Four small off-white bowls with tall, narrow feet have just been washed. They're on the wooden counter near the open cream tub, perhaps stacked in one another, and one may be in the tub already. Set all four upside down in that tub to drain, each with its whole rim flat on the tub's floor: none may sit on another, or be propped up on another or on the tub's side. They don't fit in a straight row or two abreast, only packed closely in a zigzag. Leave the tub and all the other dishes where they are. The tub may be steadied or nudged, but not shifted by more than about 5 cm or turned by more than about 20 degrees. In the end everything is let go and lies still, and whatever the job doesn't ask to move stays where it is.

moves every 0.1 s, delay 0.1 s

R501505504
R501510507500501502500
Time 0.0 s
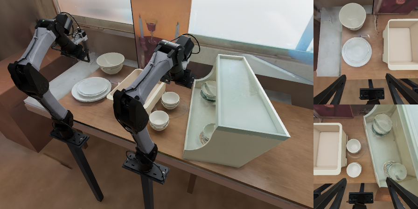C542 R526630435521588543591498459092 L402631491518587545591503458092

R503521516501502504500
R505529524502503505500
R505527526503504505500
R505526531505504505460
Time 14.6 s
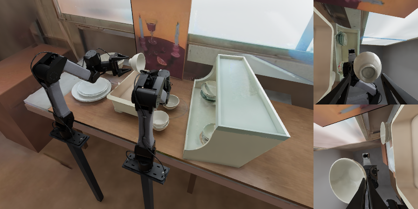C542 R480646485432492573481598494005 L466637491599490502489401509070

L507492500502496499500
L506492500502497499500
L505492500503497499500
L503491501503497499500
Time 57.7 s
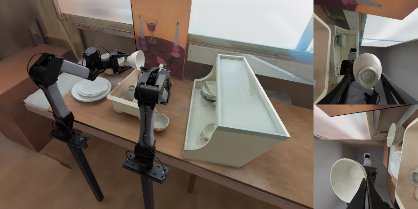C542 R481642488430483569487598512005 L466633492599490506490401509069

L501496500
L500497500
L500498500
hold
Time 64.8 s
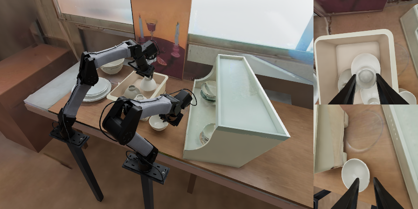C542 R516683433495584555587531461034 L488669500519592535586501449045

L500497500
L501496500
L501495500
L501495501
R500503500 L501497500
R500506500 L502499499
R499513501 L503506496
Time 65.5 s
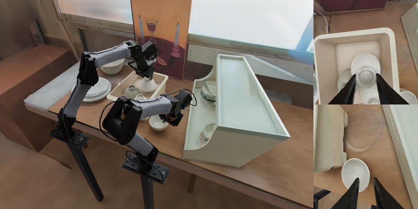C542 R516684432495584554586531460034 L488670500518592534586502449045

R500517504 L504510494
R502518506 L507510493503500496490
R505515509503500498500 L508502494504499494490
R506511510504500497500 L507495497505498493490
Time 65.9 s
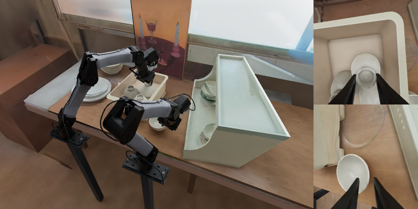C542 R514690431493585552586532460034 L488678497516593532585504447045

R506507510504500497500 L506493500504497493490
R505504510504500497500 L506495500503497494490
R505503510503500497500 L506497500502497494490
R504503509503500498500 L506499499502498495490
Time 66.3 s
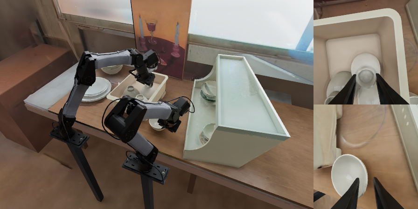C542 R514694431493585553586532460034 L489679496517592535585504447045

R504502508502501498500 L506501498501498495490
R504502507502501498500 L506502497501498496490
R504501507502501498500 L506503498500498496490
R505500506 L505503498500498497490
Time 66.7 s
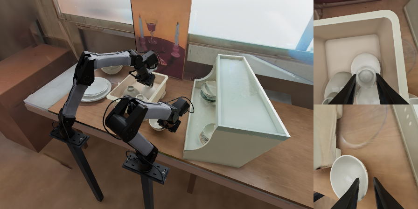C542 R514695432493584554586532461034 L489679495519591536585503447045

R505500506 L504503498499498497490
R505500505 L503503498499498498490
R505500505 L503503498
R504499504 L503503498
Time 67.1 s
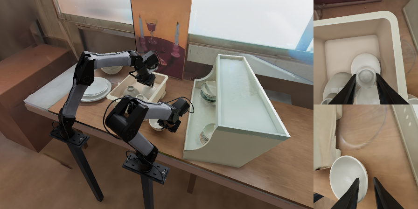C542 R514695432494584554586532460034 L490679495520591537585503448045

R503499503 L503503498
R502499502 L503503498
L502503498
L501502499
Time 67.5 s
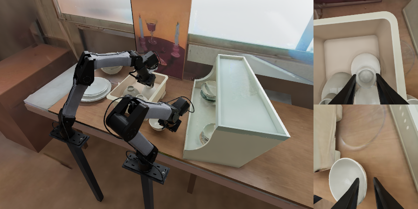C542 R515695433495584555586531460034 L490679495520591537586502449045

L501502499
L501502499
L501502499
L501502499
L501502499
L501502499
L501502499
L501502499
L501502499
R500499500500500500467 L501502499499500500526
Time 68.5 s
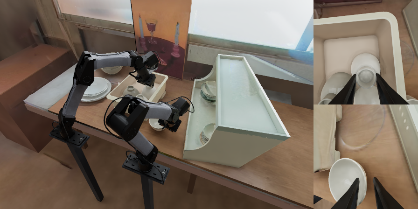C542 R515695433495584555586531460034 L490680495520591537586501449045

R500499500500500500467 L501501499499500500526
R500499500500500500487 L500501499500500500523
hold
L498501502
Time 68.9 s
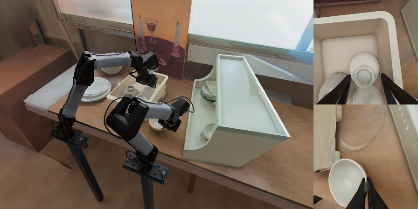C542 R515695433495583555586531460006 L491680494521591536586501449070

L498499502
R500495500 L498495502
R501491500 L498492502
R502479499501499501496 L498481502
R503466499 L497471503500500499500
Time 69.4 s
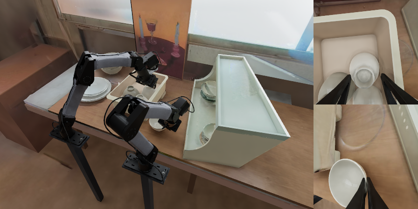C542 R515695433495584554586531459006 L491680494521591536586501449070

R503448503506498505496 L494464502497499496500
R501437504510498508496 L488466499494500494500
R495437505512497514496 L482473498491499492500
R486441505513496518496 L479470498491499488500
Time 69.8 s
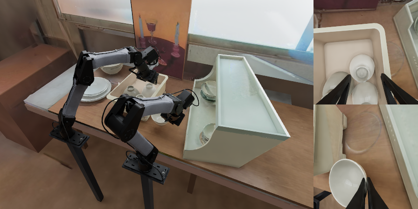C542 R519681434494583556585534459006 L492673495526590535586495448070

R481449504513495519496 L480468497492499485500
R480450505514494521496 L484468496492499482500
R481449506514494522496 L491469499492500479500
R483449507515495522496 L494472500493500479500
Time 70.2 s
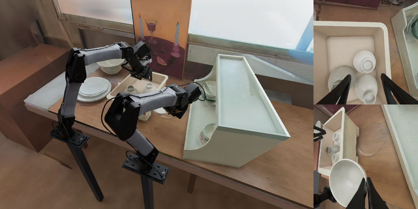C542 R518667435483576563580548464006 L485668494535590526586481452070

R483446507516495522496 L494472500493500478500
R482444507516495523496 L495470500493500478500
R482444507516495522496 L496468499493500478500
R478445511517496524496 L495465500493500475500
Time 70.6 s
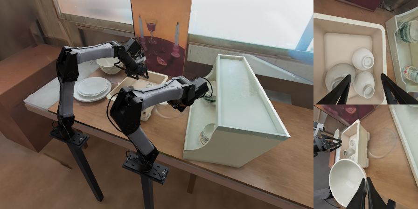C542 R518654437471565570573563472006 L481665494548586519583463457070

R475445515517496527496 L492464499492501473500
R478455513514497524496 L495467499494501477500
R474462521512498526496 L496465500495501477500
R468469529511498529496 L497464498494502476500
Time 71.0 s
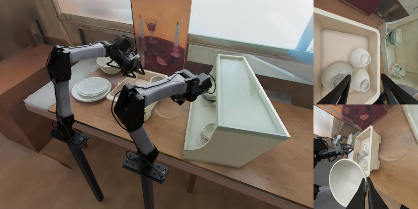C542 R515644440460553575562575480006 L477661495562577513575445464070

R470473529510498527496 L495468497494502478500
R472477531510499526496 L494466499495501478500
R473478533510500525496 L494465498495501477500
R472477533510499524496 L494465497495502477500
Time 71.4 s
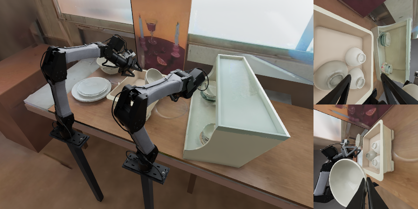C542 R507643449450542575545588481006 L475657495574567508566430471070

R472474535511498524496 L493464498495502477500
R475472537511498524496 L493462498496502476500
R475472535512497522496 L493464497496502477500
R475471535513497521496 L492463497496502476500
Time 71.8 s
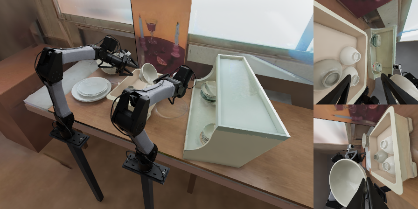C542 R498644460443529577523595481006 L471653495584553505553418480070

R475472536513497520496 L491461497496502476500
R478476535512497519496 L491462497497502477500
R479481536513499518496 L490460497497502476500
R482481534514501516496 L490460497497502477500
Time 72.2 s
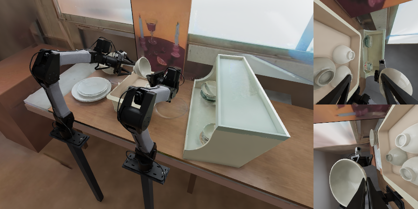C542 R489644472436514576502599484006 L468649496593538503538408490070

R483481530515502515496 L490461497498502478500
R490477520515503510496 L493464496501503483500
R493475515516503508496 L492464496501502482500
R495476513516503507496 L490465496501502482500
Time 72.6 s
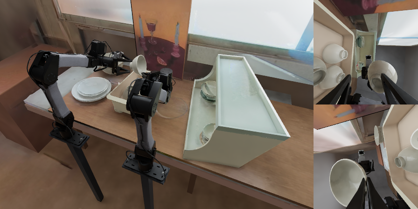C542 R483647481435502576487598487006 L466645496597523502523403498070

R494482512514503506496 L488467496500501482500
R494484510512503505496 L489466496501502484500
R498481506512503503496 L490466496503502485500
R501480503512503502496 L490468496503502486500
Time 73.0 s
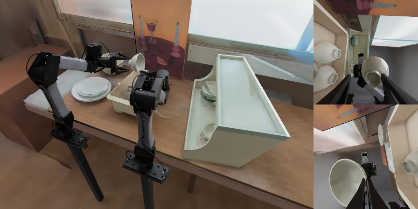C542 R480647485435494576480598490006 L464641496599510502510401505070

R502481502511503501496 L489472496502501486500
R502483502510503501496 L489475496501501487500
R501483501510503500496 L490478497501500489500
R502484500509503500496 L492482499502500490500
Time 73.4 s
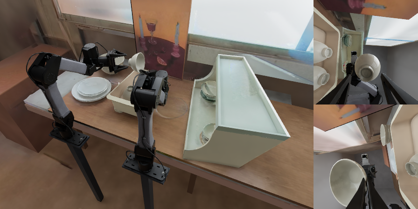C542 R479646486436491576478597493006 L461635496600498502498400508070

R502484500509503499496 L494487500502500493500
R503484500508502499496 L495492501502500495500
R502485499508502499496 L496496502502500498500
R502486499508502499496 L496499502
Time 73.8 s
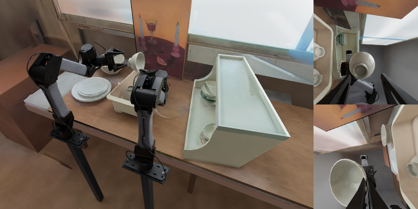C542 R480646486436490577478597494006 L460632495600492501492401508070

R502487499507502499496 L497501502
R501491499505501499496 L497501503
R500495499 L498501502
R500497500 L499501502
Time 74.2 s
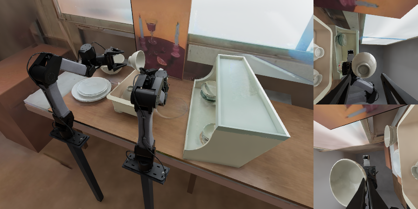C542 R480643486438486577478598500006 L460631495600491501491401507070

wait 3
L503500498
L505501497500499499500
L511501494500498499500
L514501493500497499500
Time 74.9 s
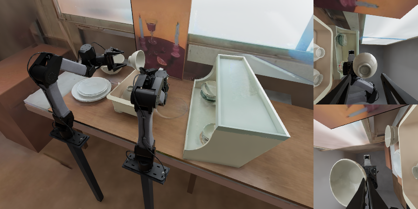C542 R480642486437485577479598501006 L460632495600491501491401507070

L516499493500496498500
L513497496501496498500
L511496498501495499500
L510494499502495499500
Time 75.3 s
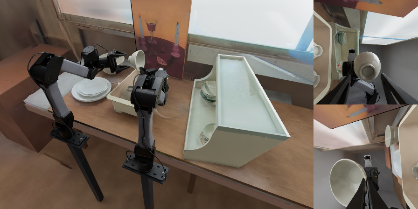C542 R480642486437485577479598501006 L464633492600491501491401509070

L510494498502496499500
L508495499501496499500
L507495499501496499500
L508495499501496500500
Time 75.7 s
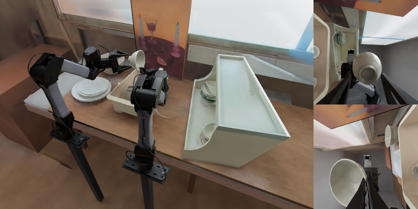C542 R480642486437485577479598501006 L466633492599490502490401508070

L507495499501497500500
L505496499
L503495501
L502495501
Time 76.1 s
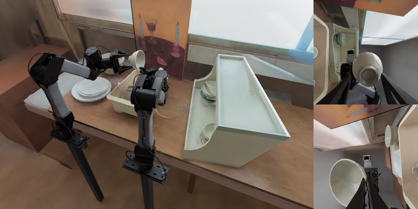C542 R480642486437486577478598501006 L467633491599490502490401507070

L502495500
L502495500
L502495500
L501493499
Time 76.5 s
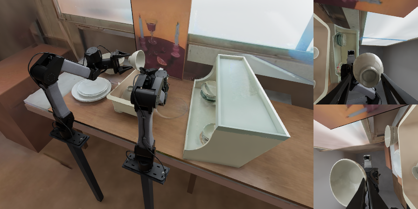C542 R480643486437486577478598500006 L468634491599491504490401508070

L500492499
L499492499
L500494499
L500496500
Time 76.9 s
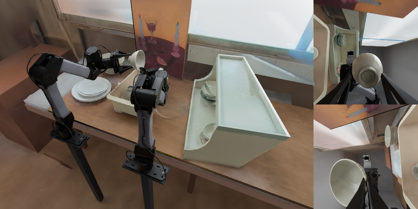C542 R480643486437486577478598500006 L468633491599491505490401508070

L500497500
L500497500
L500498500
hold
hold
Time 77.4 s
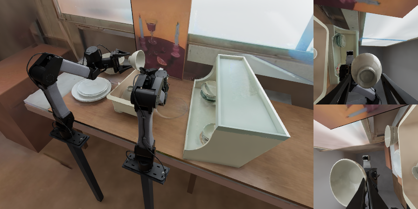C542 R480643486437486577478598500006 L468632491599490505490401507070

hold
L500500500500500500460
L500500500500500500460
L500500500500500500460
L500500499500501500460
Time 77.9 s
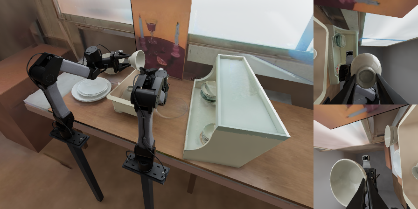C542 R480643486438486577478598500006 L468632491599490505490401507046

L500500499500501500460
L500500499500500500460
R500500499500500500530
R500500499500500500530
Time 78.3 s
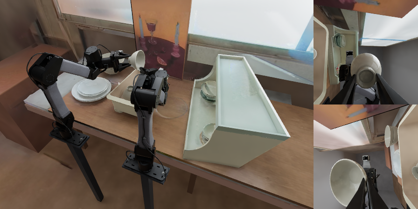C542 R480643487438486577478598500010 L468632491599490505490401507046

R500500499500500500520
R500502499 L500498499
R500502499 L500498499
R500502499 L500498499
R503502497 L498498500
R506502494 L497498500
R514503487499500499500 L494500503502501501490
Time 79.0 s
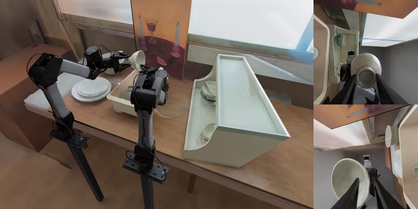C542 R480642487438485577479598501034 L468632492599491505490401508046

R520505481498499497500 L492501505503501502490
R527509473495499492540 L496504510505501508490
R529510469492499487540 L498507516506499513490
R524512469490498484539 L504510521507499519490
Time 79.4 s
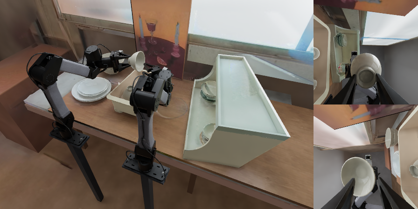C542 R487639482439487578483598503063 L468633492600494504494400505046

R516522472486496483519 L509513520509500524490
R509530481485495487510 L511518520509500527490
R505530487486495492500 L513527520507500529490
R501528491488496496500 L514541522504499532490
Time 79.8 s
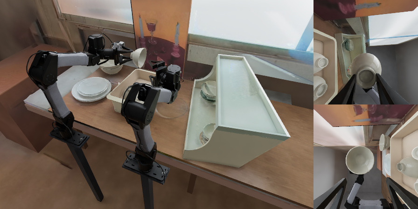C542 R494636475439500580501600500091 L471628499599510506511401490046

R499522493491496499500 L514549521502499534490
R500514494494496500500 L512549519503499534490
R500509495496497501500 L510544518504499533490
R500506495497497501500 L508540516505499533490
